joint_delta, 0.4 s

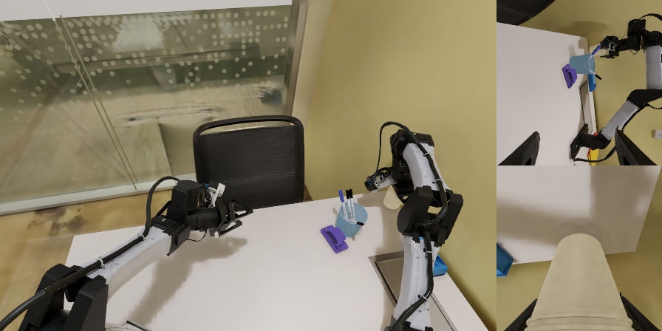R joints -15 144 143 -85 20 -105, 464 -493 97, -2 -33 -94, 100 -1 -2, 71. L joints -21 80 46 2 46 -55, 303 64 190, 30 -88 -37, -6 -40 91, 69. Camera -109 52 817, 70 -1 -71, -1 -100 0

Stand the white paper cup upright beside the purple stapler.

R500479478514501500499 L500500500500500500501
